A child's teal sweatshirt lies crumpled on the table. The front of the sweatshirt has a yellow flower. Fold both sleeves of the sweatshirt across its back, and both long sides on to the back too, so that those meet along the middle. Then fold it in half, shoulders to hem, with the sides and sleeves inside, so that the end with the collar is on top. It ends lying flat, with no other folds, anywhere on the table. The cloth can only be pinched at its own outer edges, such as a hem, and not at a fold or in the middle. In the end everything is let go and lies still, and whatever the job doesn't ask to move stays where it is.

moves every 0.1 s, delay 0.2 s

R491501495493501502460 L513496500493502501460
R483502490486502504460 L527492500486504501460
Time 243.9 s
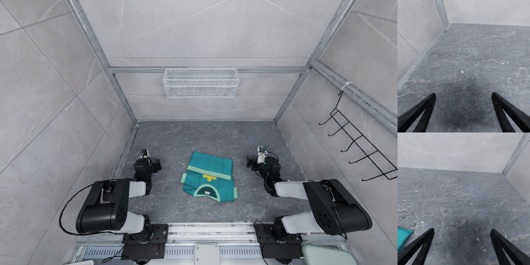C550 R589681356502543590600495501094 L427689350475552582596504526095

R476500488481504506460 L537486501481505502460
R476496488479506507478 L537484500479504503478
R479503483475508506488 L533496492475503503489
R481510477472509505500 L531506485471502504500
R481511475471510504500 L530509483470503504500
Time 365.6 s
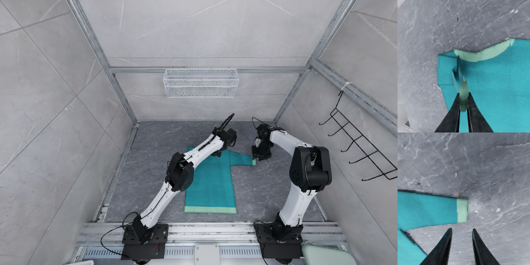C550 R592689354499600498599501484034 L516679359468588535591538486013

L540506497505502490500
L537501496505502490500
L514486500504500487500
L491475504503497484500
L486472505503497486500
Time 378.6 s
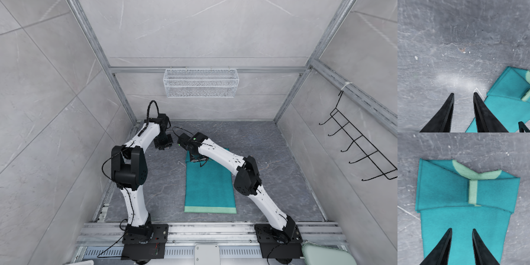C550 R506680350514595527598483507034 L453678365501599511593495538033

R464507487494504519500 L497489495
R468507488494504515500 L499490495
R471501491494504512500 L500490495
R474498494495503510500 L500490495
R479500494495503508500 L499491496
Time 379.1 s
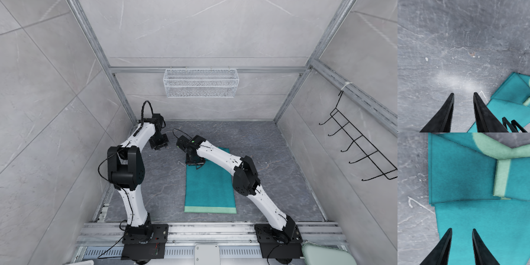C550 R497687345499599514600501502034 L448677365501599512591494542033

R486501491495502505500 L499494498
R487498492496502505500 L500500498
R486496494497502505500 L500503498
R486496494497502505500 L500503498
R487496495497502504500
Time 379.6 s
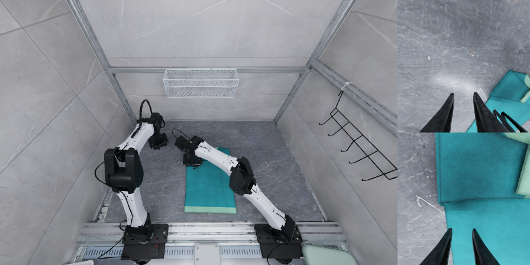C550 R492690344494599509600506500034 L448675364501599514591493541033

R491496495498502503500
R493494495
R496492495
R496492496
R496492496
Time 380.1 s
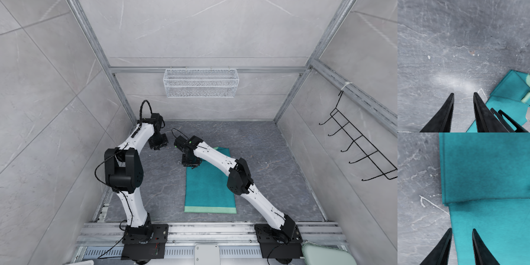C550 R490691343491599506600509498034 L448675364501599514591493541033

R496492497
R496492498
R497492499
R497492501
R498493502
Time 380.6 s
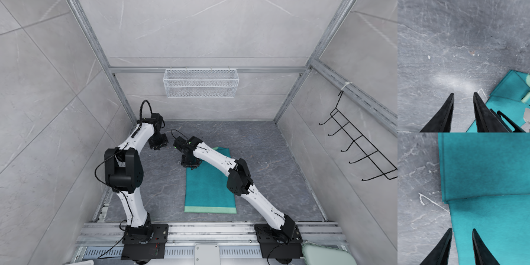C550 R489692341491600505600509497034 L448675364501599514591493541033

R498493503
R499494502
R499494502
R500496501
R500496501
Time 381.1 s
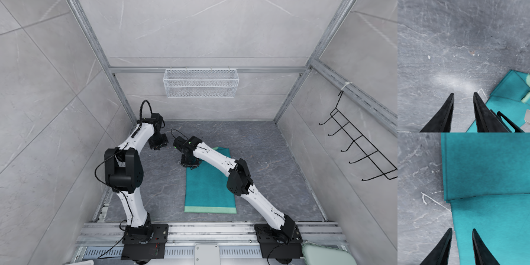C550 R489691342491599505600509497034 L448675364501599514591494541033

R500496501
R500496501
R500498501
hold
hold
R501502500
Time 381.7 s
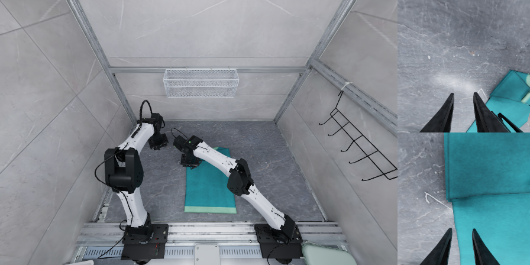C550 R489689342490599506599510497034 L448675364501599514591494541033

R501502500
R501502500
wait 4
R496501499501499501500
R492502498502498502500
R489501498502498502500
R486498498503498503500
R484496497503497504500
